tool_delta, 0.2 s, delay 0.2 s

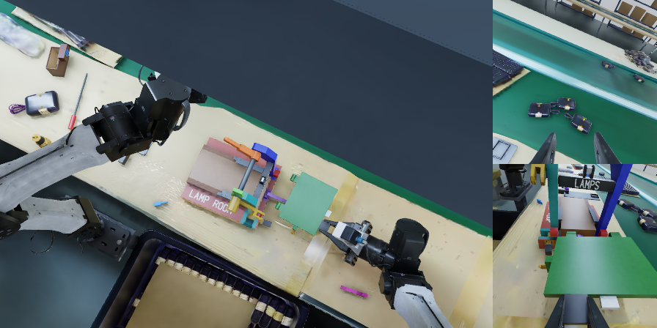R 188 964 119, -80 35 48, 47 -11 87, 22. L -107 733 422, 27 36 89, 94 -31 -16, 40. Camera 1053, 0 96 27, 100 0 0

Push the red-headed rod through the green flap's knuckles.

R498492503503501503478 L473369525524460534501
